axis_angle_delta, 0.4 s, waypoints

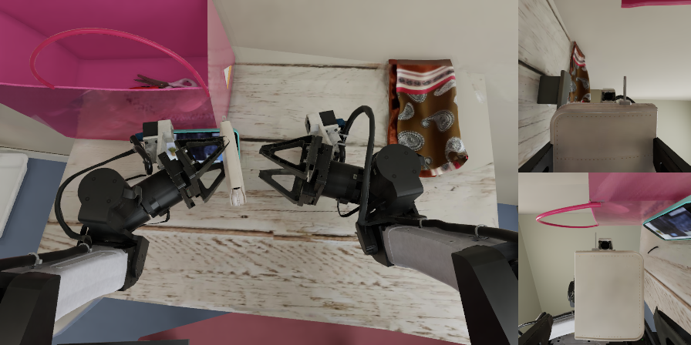R 326 13 174, 21 98 -1, -1 -1 -100, 92. L 340 85 166, 60 -80 -3, 3 -2 100, 80. Camera 103 16 701, 37 2 -93, 5 -100 0

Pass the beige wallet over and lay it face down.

right position: -1.6 4.7 -0.4; rotation: 0.22 0.89 -0.41 0.7
left position: 0.1 0.0 0.2; rotation: -0.71 0.31 0.64 1.5; gripper: 6.3
